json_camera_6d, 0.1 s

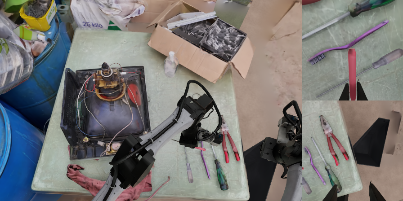R 385 161 725, 11 11 99, 95 29 -13, 41. L 163 175 879, 23 67 71, -30 74 -60, 9. Camera 931, 1 -47 -88
{"right": {"position": [0.385, 0.161, 0.725], "rotation": [0.305, -0.950, 0.071, 0.946, 0.294, -0.134], "gripper": 0.041}, "left": {"position": [0.163, 0.175, 0.879], "rotation": [0.927, 0.071, -0.368, -0.297, 0.740, -0.603], "gripper": 0.009}}

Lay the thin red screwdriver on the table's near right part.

{"right": {"position": [0.385, 0.161, 0.726], "rotation": [0.306, -0.949, 0.073, 0.946, 0.294, -0.133], "gripper": 0.041}, "left": {"position": [0.188, 0.205, 0.849], "rotation": [0.665, 0.419, -0.618, -0.719, 0.583, -0.379], "gripper": 0.000}}
